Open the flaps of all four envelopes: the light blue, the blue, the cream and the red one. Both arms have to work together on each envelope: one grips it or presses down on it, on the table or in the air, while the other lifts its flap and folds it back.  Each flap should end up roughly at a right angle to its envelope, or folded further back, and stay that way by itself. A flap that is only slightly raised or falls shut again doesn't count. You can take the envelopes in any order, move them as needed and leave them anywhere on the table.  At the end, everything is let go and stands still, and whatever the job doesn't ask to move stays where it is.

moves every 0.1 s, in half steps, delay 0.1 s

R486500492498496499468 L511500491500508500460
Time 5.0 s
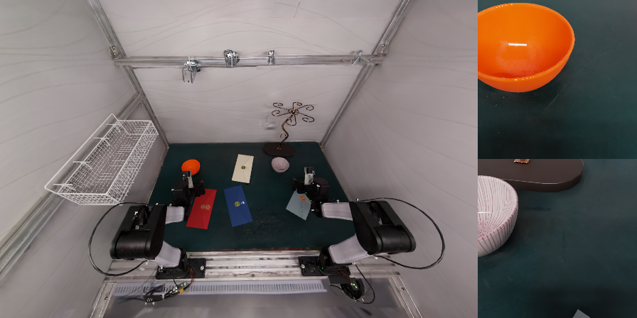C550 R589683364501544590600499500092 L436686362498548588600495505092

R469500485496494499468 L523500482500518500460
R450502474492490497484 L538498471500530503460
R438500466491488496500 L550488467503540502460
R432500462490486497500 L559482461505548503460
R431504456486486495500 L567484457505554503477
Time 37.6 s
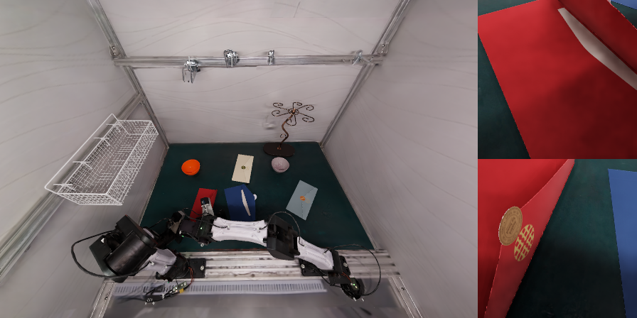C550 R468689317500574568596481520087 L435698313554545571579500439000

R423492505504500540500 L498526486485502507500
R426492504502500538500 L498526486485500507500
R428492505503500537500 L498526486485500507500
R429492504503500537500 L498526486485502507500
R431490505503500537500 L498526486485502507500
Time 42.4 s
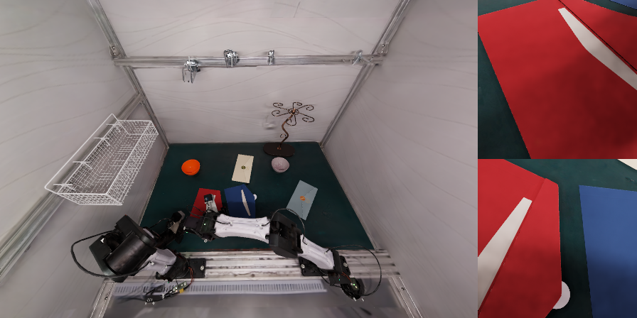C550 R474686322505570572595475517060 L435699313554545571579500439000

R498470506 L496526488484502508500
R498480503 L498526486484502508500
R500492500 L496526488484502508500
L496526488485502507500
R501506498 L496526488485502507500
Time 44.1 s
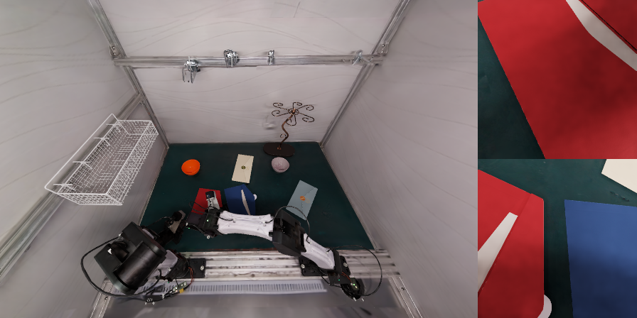C550 R477683326506568573595474516060 L432697312549555568579506439000

R524494556491498513500 L563414518498510479500
R513498544491496513500 L577426523497512473500
R508502537490496510500 L578444535497514473500
R512506535490496510500 L575456550497516476500
R515506538489496509500 L578464563501520478500
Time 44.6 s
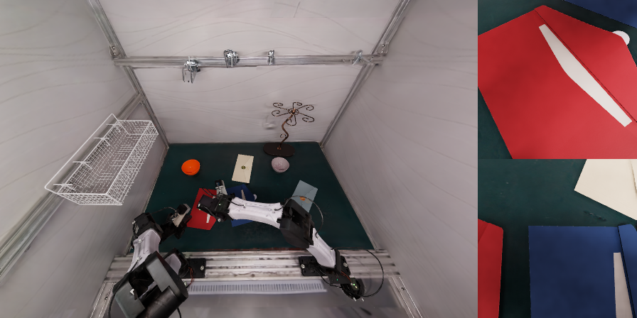C550 R485683338506571570596478515060 L442687314554558560573504431000

R510504524491496509500 L550466555504512481500
R508500530492496511500 L545466564507514483500
R511500532492494511500 L550466572508522486500
R515500535490496510500 L561460577512530489500
R519500545490496510500 L563460584514536488500
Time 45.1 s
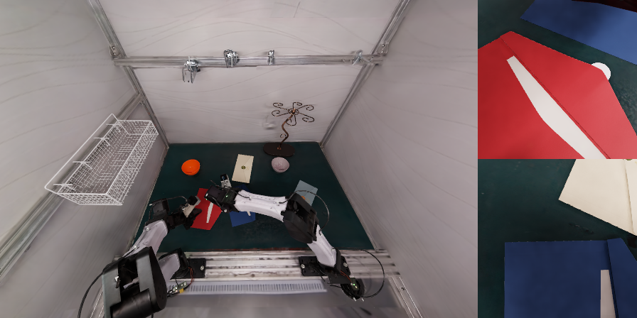C550 R490684345505574567597480515060 L452688323564559549563496422000

R524500553491496513500 L563462584514540488500
R517502542492496511500 L556466569512536486500
R517500542492494511500 L559466566513540485500
R515500545491494513500 L565466563513544485500
R509498536492494511500 L562468551510542483500
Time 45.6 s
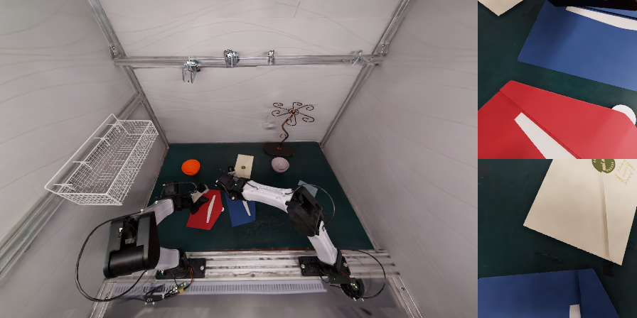C550 R497684355504577563598483514060 L459688337571560536547497412000

R511498540492494511500 L569468548508544481500
R513498544492494511500 L572468544505546479500
R508496540492494514500 L573470542502544480500
R509494543492496514500 L576470544501544478500
R505492545494494515500 L576470541497544476500
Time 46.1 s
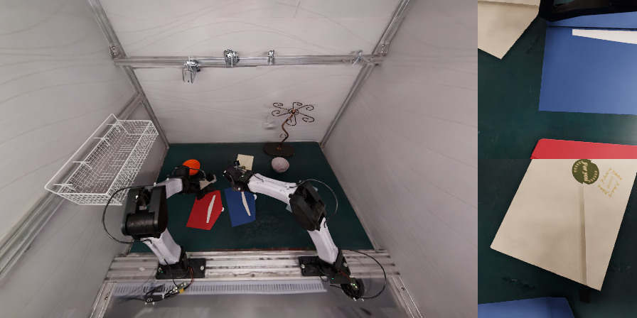C550 R505686364503581559598486514060 L468687353577561520525501403000

R504492547494494515500 L581472548495544477500
R505496548494494513500 L583472546495542477500
R506500551494494513500 L584472540492540477500
R507506549492494511500 L583472539490538476500
R501520530491494509500 L566474517490528476500
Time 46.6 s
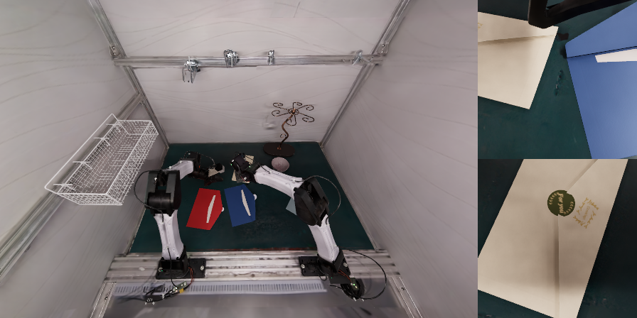C550 R509682373499582558599492514060 L477687367579561505504502400000

R500530524489494505500 L562476509487524476500
R498538520488494504500 L559474503485522477500
R500536524489494505500 L563472518489522478500
R499532522489494505500 L564476511487520476500
R499530519491494506500 L552476493485516477500
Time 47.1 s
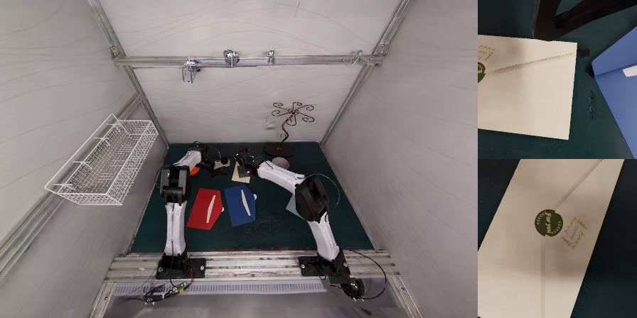C550 R512681378497583556599494515060 L483687377579561495491503400000

R494528515492494504500 L547478489485512477500
R491530513492494504500 L544476490485510477500
R489530512492496504500 L546476493487510476500
R491532513492496504500 L548476495489510478500
R495532511492496504500 L547478492487510476500
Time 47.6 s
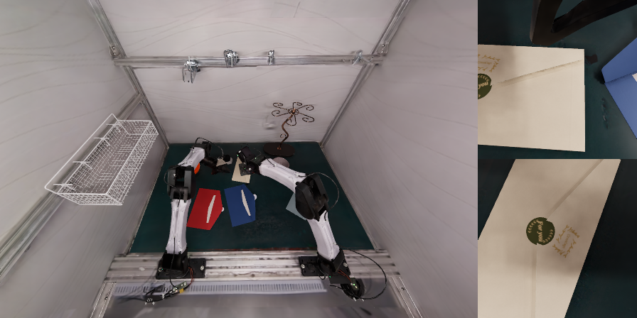C550 R514681381496584555599495515060 L486687380579561490486501401000

R495530511492496504500 L547478492487510476500
R494530513492496504500 L546478491486508478500
R490530510492496504500 L540480484486506478500
R488530506492496504500 L538478480486506478500
R488532504493496503500 L537478479486504478500
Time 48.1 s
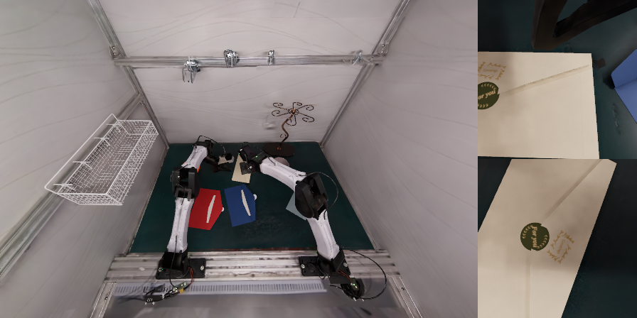C550 R515681383495584554599496515060 L488687382578561487483501402000

R486530502495496504500 L535478481489504478500
R488530504495496504500 L535480481489504478500
R488530504495496504500 L535480481489504478500
R488526504495498504500 L533482484489502478500
R491516506 L526484491491502481500
